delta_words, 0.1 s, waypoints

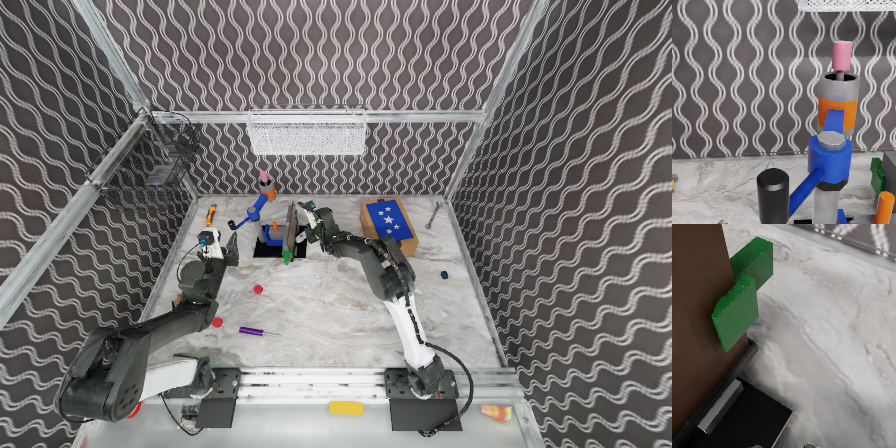R -94 821 636, -46 52 72, 84 0 54, 18. L -331 663 473, 5 -3 100, 100 0 -5, 47. Camera 883, 0 79 62, 100 -1 0

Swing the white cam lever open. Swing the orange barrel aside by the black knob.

R left 17 away 10 tipaway 0 close 6 L left 4 down 9 tipnear 2 ccw 1 open 1
